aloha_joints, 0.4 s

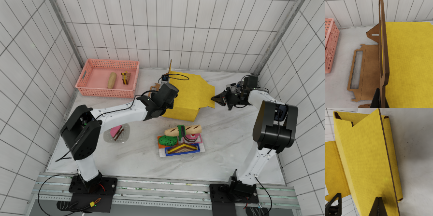R joints -10 109 73 -29 -53 32, 433 -241 112, 38 74 -55, -28 -48 -83, 0. L joints -47 101 74 -15 -32 -26, 393 14 173, 82 -9 -57, -12 -99 0, 2. Camera -145 0 856, 56 3 -83, 5 -100 1
[-0.822, 1.766, 1.297, -0.255, -0.561, -0.451, 0.03, -0.180, 1.911, 1.282, -0.504, -0.928, 0.550, 0.00]

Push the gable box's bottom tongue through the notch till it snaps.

[-0.819, 1.762, 1.294, -0.251, -0.556, -0.446, 0.00, -0.127, 2.015, 1.137, -0.158, -1.003, 0.639, 0.00]
